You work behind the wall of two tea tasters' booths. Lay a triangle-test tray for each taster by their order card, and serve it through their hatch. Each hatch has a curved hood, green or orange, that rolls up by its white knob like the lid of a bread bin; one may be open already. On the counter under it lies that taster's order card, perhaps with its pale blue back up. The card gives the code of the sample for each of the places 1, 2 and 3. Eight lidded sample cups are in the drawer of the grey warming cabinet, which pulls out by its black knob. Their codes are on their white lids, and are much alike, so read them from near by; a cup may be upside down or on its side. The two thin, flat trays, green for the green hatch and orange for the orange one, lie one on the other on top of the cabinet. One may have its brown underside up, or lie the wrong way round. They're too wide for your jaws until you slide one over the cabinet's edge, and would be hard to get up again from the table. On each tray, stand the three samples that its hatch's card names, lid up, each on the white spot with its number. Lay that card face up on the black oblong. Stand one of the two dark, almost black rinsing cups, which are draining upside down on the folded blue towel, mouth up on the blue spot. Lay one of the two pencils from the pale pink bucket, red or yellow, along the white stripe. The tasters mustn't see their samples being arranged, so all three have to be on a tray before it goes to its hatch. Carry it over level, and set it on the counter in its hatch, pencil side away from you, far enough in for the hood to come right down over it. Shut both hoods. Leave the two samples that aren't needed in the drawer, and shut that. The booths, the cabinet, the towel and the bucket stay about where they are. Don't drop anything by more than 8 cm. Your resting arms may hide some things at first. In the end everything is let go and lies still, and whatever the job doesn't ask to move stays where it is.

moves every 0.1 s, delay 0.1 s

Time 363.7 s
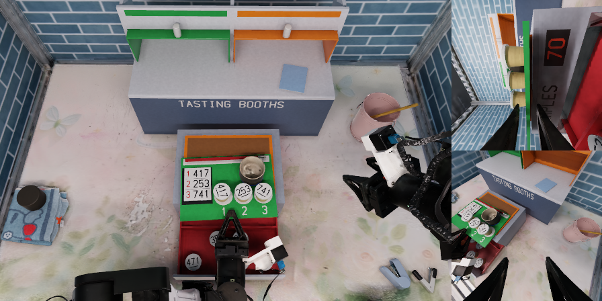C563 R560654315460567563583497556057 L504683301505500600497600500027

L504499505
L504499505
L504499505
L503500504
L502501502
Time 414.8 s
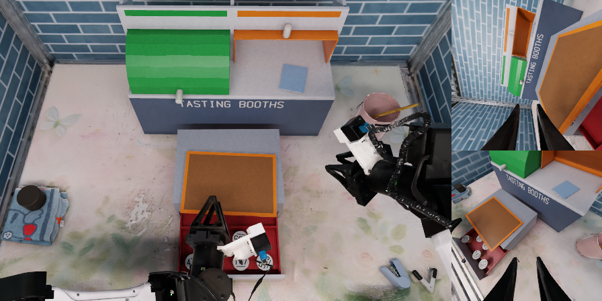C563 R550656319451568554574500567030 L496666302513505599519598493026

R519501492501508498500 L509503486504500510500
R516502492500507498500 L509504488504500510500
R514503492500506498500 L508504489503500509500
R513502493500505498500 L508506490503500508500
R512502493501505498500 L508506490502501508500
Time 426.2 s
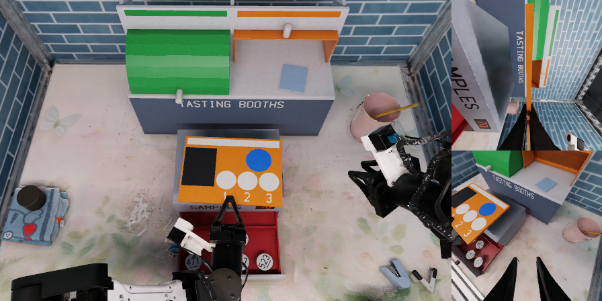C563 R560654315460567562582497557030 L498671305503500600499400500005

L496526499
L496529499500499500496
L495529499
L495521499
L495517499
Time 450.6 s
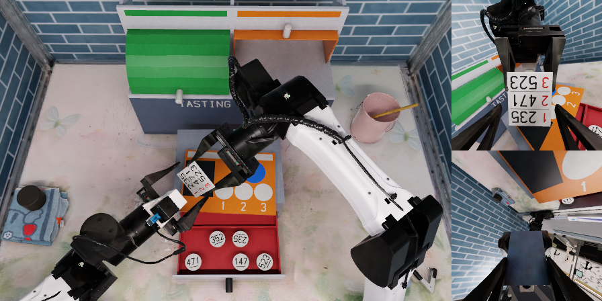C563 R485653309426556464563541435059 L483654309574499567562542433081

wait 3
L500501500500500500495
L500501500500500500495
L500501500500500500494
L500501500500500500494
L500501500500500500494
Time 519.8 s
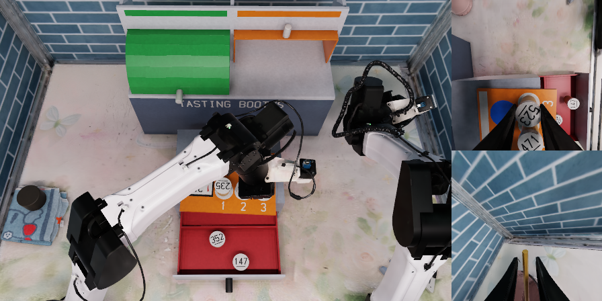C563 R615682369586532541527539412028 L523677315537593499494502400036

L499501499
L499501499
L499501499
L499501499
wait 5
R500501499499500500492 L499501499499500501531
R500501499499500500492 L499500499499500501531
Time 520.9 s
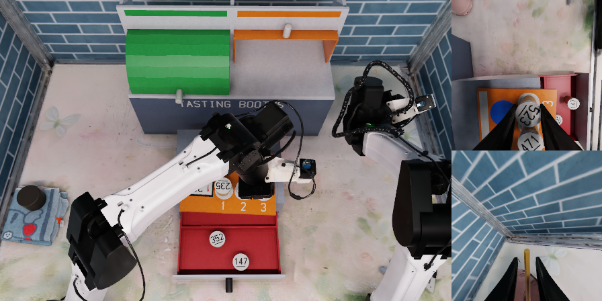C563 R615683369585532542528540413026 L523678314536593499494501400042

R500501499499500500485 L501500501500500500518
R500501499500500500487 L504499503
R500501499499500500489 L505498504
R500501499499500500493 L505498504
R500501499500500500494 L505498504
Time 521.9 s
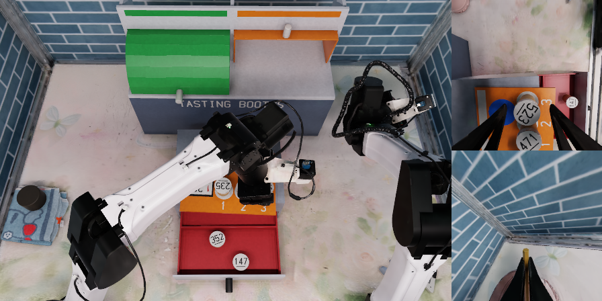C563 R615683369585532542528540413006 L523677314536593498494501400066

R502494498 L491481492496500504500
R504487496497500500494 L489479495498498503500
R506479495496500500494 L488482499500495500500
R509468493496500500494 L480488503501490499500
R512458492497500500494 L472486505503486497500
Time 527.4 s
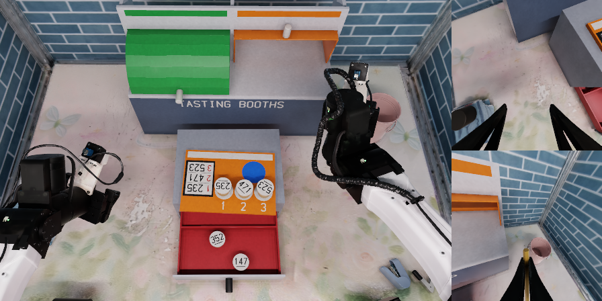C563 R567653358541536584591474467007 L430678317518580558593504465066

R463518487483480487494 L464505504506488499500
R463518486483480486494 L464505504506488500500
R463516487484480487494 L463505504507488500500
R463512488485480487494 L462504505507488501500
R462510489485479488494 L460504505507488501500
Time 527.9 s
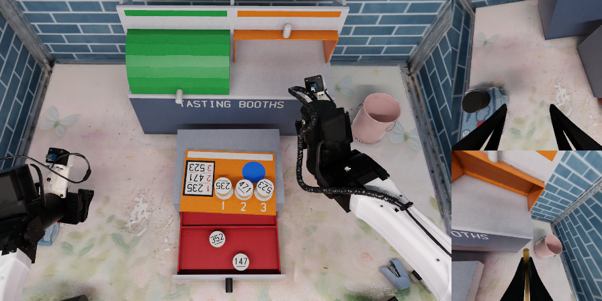C563 R551659353524547585590457498007 L413682317506577564599503487066

R461512489485479487494 L460503505507488501500
R460517490484479487494 L459505504507487501500
R460520490484480486494 L459507503506487501500
R472518492487485489494 L472505504504491501500
R472516492487485489494 L470504504504491501500
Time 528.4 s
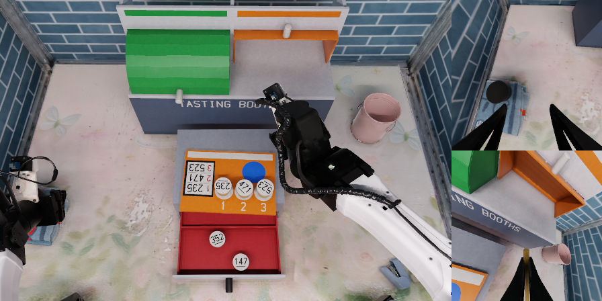C563 R534661350508557582581448528007 L395686316491572568599502510066

R469515491486484489494 L467505504505489501500
R474512494489487491494 L471506502504490501500
R470514492488485490494 L470508501503489500500
R469516491487484488494 L466507502504488500500
R473514493489487490494 L470506502503489500500
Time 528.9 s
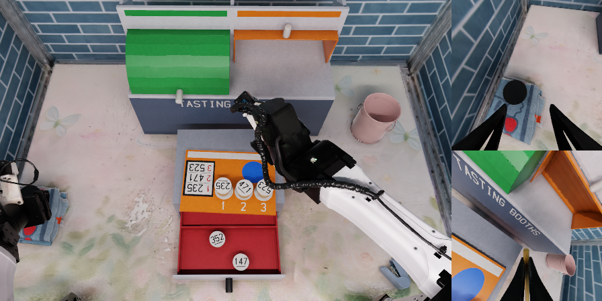C563 R522663348499565576569445548007 L383689316482570569597501524066

R475517489487486489494 L482504502502494500500
R479521485485485487494 L493501503
R474521484483482486494 L495500502
R470523482483480485494 L497502501
R467524482482479484494 L498503501499499500500
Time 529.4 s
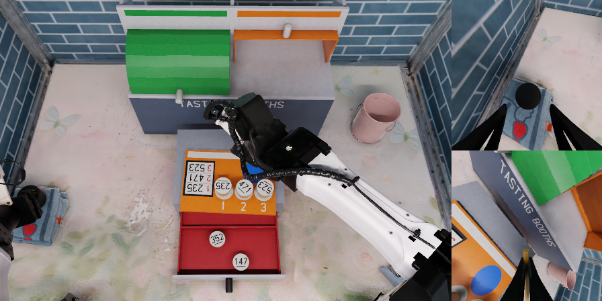C563 R510666345492574567552446566007 L377690316476569569595501532066

R466524482482479484494 L499504500
R465523483482479484494 L499504500
R470522482483480484494 L499503500
R480521483485484486494 L499503500
R486520484486487487494 L499503501
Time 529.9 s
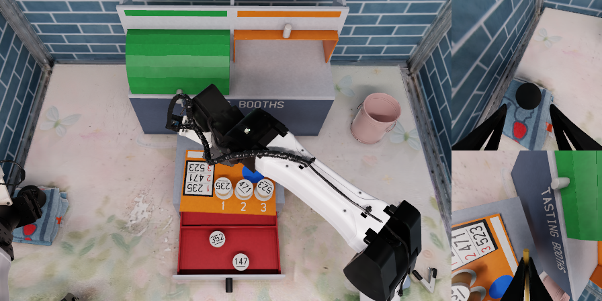C563 R493670342487584553525451584007 L377690316476569569595500532066

R490519486487489488494 L499502501
R491518489489491490494
R493519488489492490494
R496519488490493491494
R496517490491494492494
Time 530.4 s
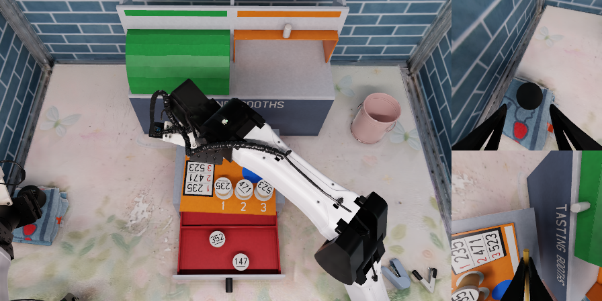C563 R486671340487588545511456589007 L377691316476569568594501533066

R500517490492496492494
R501515492493497493494
R501515493493498494494
R500514495494498495494
R498514497495499496494
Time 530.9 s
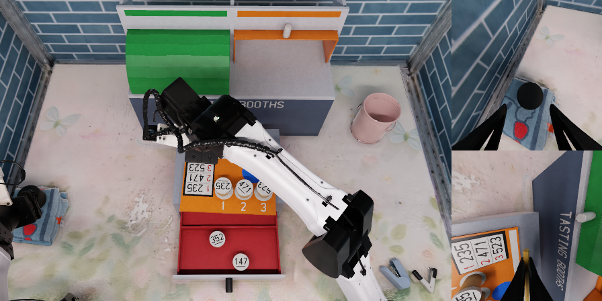C563 R483672340487590542506459591007 L376691316476569568594501533066

R500515496495499495494
R502515495495499495494
R503515494495499495494
R504514494495500495494
R504515494495500495494
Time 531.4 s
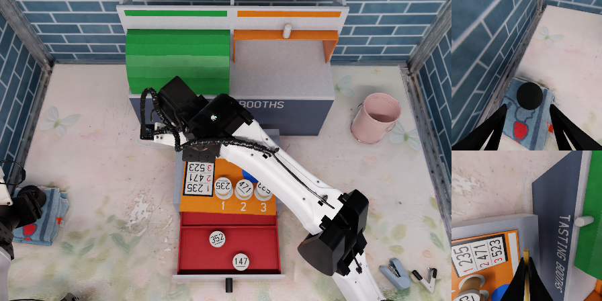C563 R482672340486590542505458591007 L377691316476570568594501533066

R504515495495500495494
R504513496496500496494
R503509497497500497494
R502503498
hold
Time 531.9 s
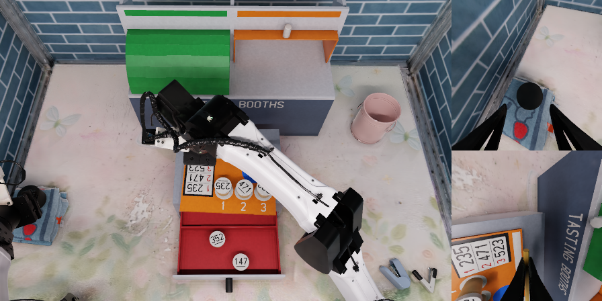C563 R483675339490592538504462592007 L377691316476570568594501533066

hold
hold
hold
R497502502501500502494 L498501504501500501508
R495504504 L496502507502500501508
R495512504502500503494 L494508513
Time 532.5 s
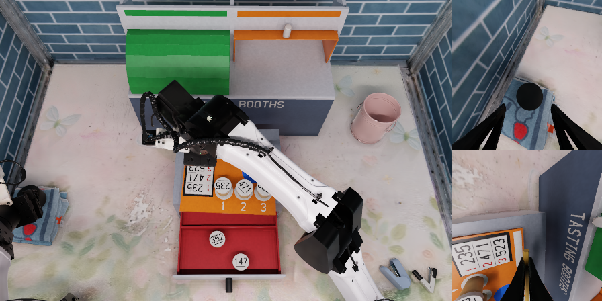C563 R483675339490592538503462593007 L376691316476569568594501533071

R496517504502500502494 L493512516502499502500
R497515502 L495510513502499502500
R496501503504500504494 L496510508502499502500
R495496504505500506494 L496512503
R498496502504500504494 L499516500
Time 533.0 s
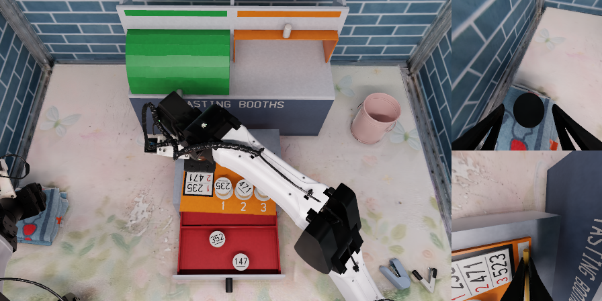C563 R483685339492593536503464593007 L375694322475568570595501532073

R500496501503500503494 L502518498
R500497500 L502516498
R502498499 L501514498
R502499499501500501494 L501514497498500500500
R502499498 L503514495498500499500
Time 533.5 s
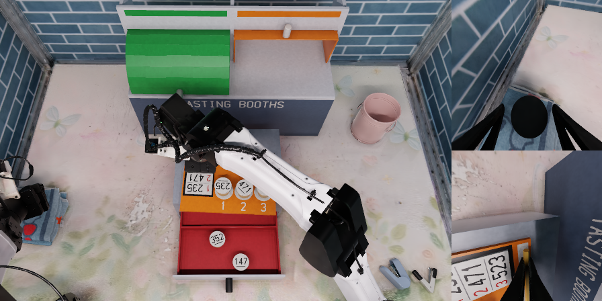C563 R482685339490592538503463593007 L374698323475567570594501533073

R502500498 L504514494497500498500
R503500498 L504513493497500498500
R503500498 L504511493497500499500
R503500498 L504510494
R503500498 L504509494
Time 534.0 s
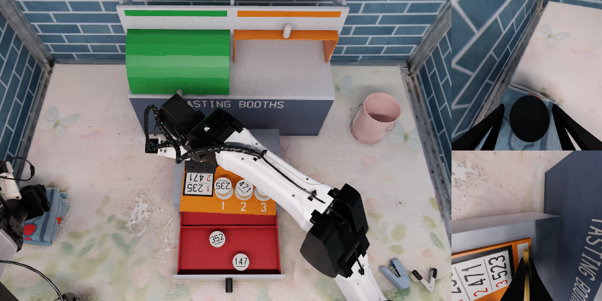C563 R482685339490592538503462593007 L374700323475568569594501533073

R502500498 L504509494
R502500498 L504509493
R502500498 L504508494
R502500498 L502504497
R502500498
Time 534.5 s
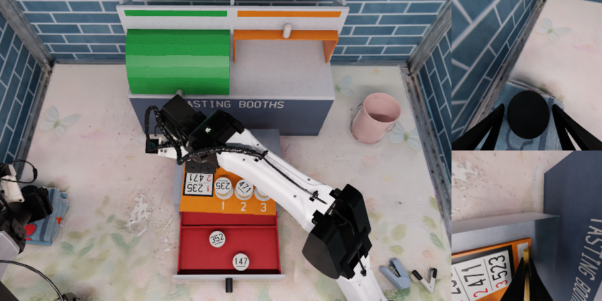C563 R482685339489592539504462592006 L375702321476569568594501533073

R502500498
R502500498
R502500498
R502500498
R502500499
hold
R501499499499500499514 L500500500500500500495
R501499499499500499509 L500500500500500500495
R501499499499500500507 L500500500500500500490
L500500500500500500490
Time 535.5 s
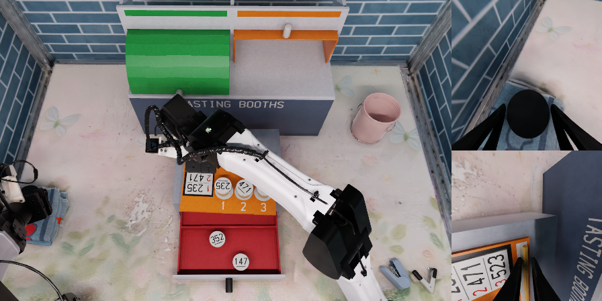C563 R483685339489591539504461592016 L375702321476570568594501533067

L500500500500500500490
L500500500500500500490
L500500500500500500490
L500500500501500500490
L500500500500500500495
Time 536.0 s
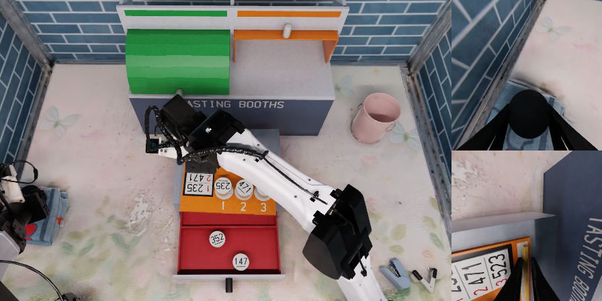C563 R483685339490592539504461592015 L375702321476570568594501533055

L500500500500500500495
R500500500 L500500500500500499495
R501499500500500499500 L500500500500500499505
R503494498499500498500 L502497498499500498500
R505489497498500497500 L504494496497500497500
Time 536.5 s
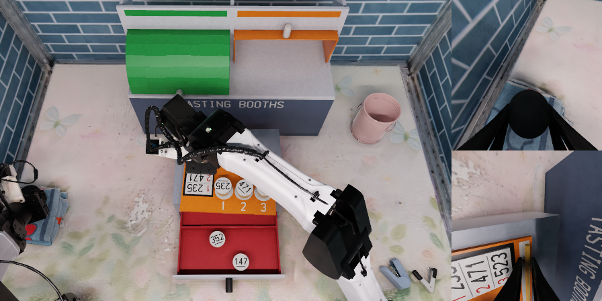C563 R483685338490592537503463593015 L375702321476570568594501533055

R504481499 L509486494497501494500
R502478503501501498500 L514477493497501491500
R494479507504501504500 L523470498503502486500
R485481512508501511500 L531466502509503482500
R483481510510502518500 L540470503512503478500
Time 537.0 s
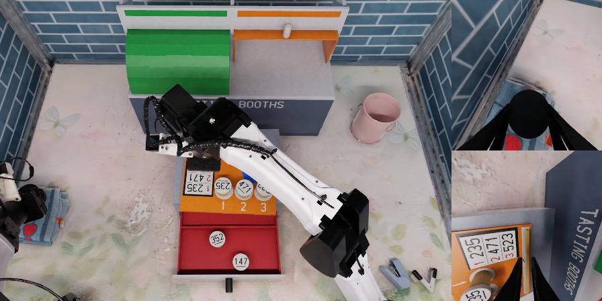C563 R485677335491594533502467594015 L379696320481571568595495532055

R481470510513502524500 L545473503513504476500
R480452508516503532500 L548475503512505474500
R478441507518503536500 L550478500511505473500
R482442503518503537500 L552483497509506471500
R485447501517503537500 L554484495507507470500
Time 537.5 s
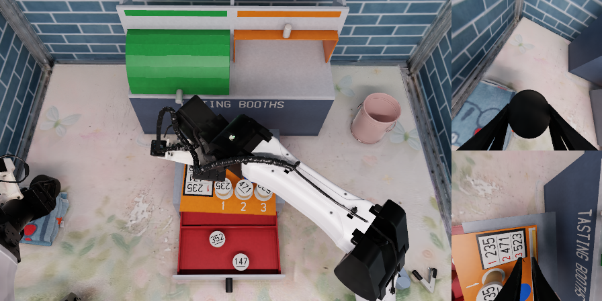C563 R484674330473589537509464593015 L392685321500561579592469524055

R488451499516503536500 L553484495506507470500
R489450499515504536500 L553483496505508470500
R490447499516504537500 L553482495503509470500
R492446498516504537500 L552482495501509470500
R494445496516504537500 L551481494500510470500
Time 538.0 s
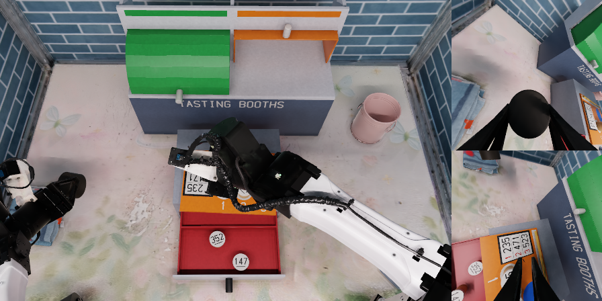C563 R486666321449574544523462590015 L410679320525551582579441512055

R495443495516504538500 L550481493499510470500
R496443494516504538500 L549482493497511471500
R498443492516504538500 L548481493496511471500
R499442491516504539500 L547479494495512472500
R500441488516504539500 L546477495495512473500
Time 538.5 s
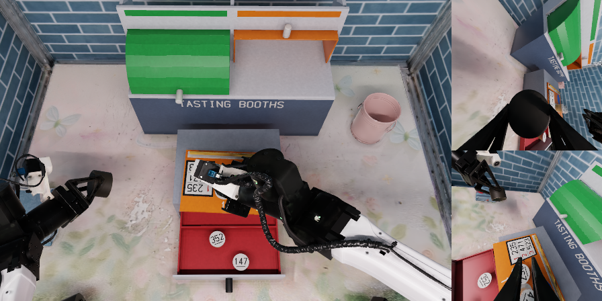C563 R489659314431550552538464585015 L428674318551541576558419505055

R502445486515504539500 L546476495494514475500
R505449485515504538500 L546475495493515476500
R504454492513505531500 L532480497494511482500
R507459492513505531500 L532479497494511483500
R510462490513506533500 L535476497493512483500
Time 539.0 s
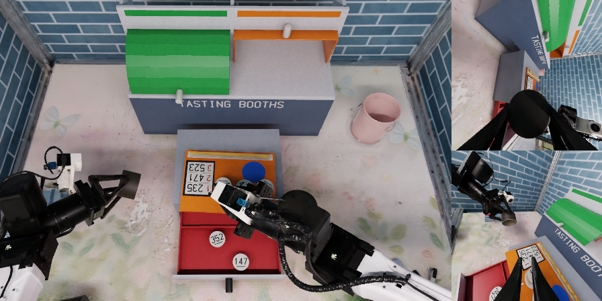C563 R491655306420525554547471583015 L445670316572533562536407507055

R511467492512505528500 L531477498496511486500
R510465495511506526500 L531474498494512485500
R509459499511506525500 L531471499494512484500
R508466498509505520500 L537468498491515483500
R508476500507505515500 L541467497490517483500
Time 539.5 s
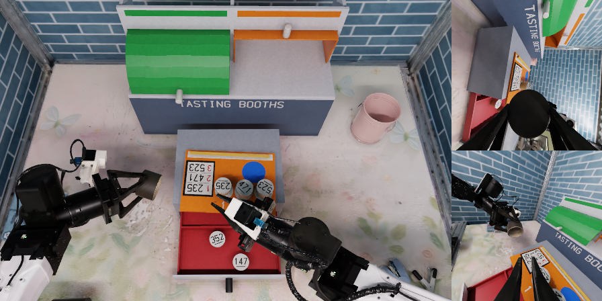C563 R492657301417508556553475581015 L458668315585526546522404515055

R507476502506505513500 L539466497490517484500
R506477503506505511500 L536468497490516486500
R505477504506505510500 L528472498492514488500
R505477504505505510500 L523474498494512490500
R505477504505504510500 L519477498495510491500
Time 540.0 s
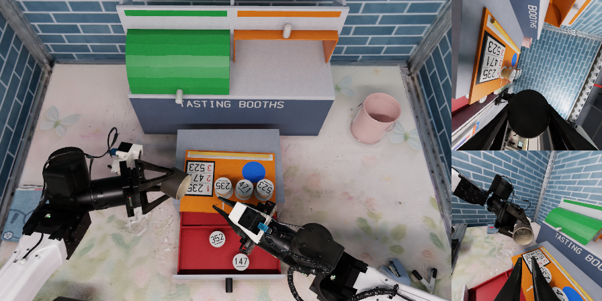C563 R493657300417506556554476581015 L473662313595518525511404527055

R505478504505504510500 L516479498497509493500
R505478504505504510500 L514481499498507494500
R505478504505504510500 L512482499498506495500
R505479504505504509500 L511483499498506495500
R503481503505503508500 L510484499499506495500
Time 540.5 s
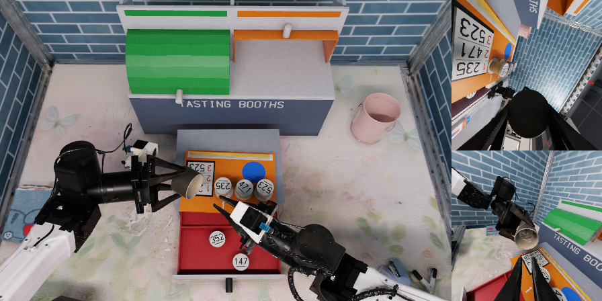C563 R493655300418503558555476580015 L479660312598514516508406533055

R502485501504502506500 L509485500499506495500
R501489500503501504500 L508487500500505496500
R500494500 L507488500500505497500
R500498500 L505488500501504498500
L504488500502503498500
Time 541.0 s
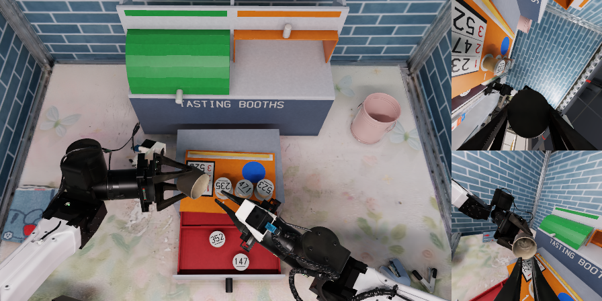C563 R494651301420496560559477577015 L482659312599512512507407536055

L502490500502502498500
L502491500
L502491500
L501492500
L501493500
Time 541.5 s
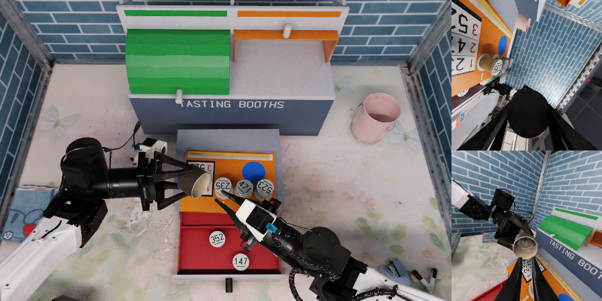C563 R494651301420495560559477577015 L482658312599511511506407536055

L501494500
L501497500
hold
hold
hold
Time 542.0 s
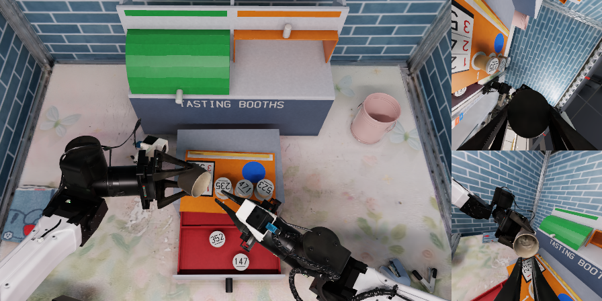C563 R494651301420495560559477577015 L482656312599510510506406535055

hold
R500501500500500500540
R500501500500500500540
R500500500500500500540
R500500500500500500521
R500499499500500500512
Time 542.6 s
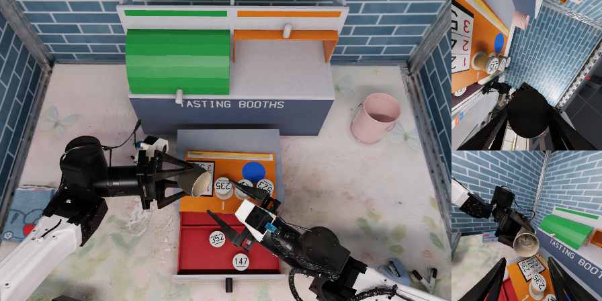C563 R494651301420496560559477577069 L482656312599510510506406535055

hold
hold
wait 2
R497498502
R493496505501500502500
R486497510
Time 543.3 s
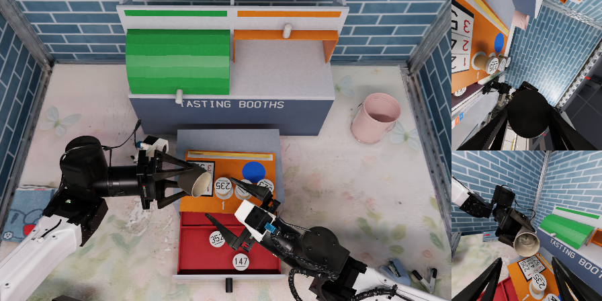C563 R494652301420497560559477578075 L482656312599510510506406535055

R482494514501500502500
R481486514503500504500
R488479510504500506500
R490480509504500506500
R491482509503500505500
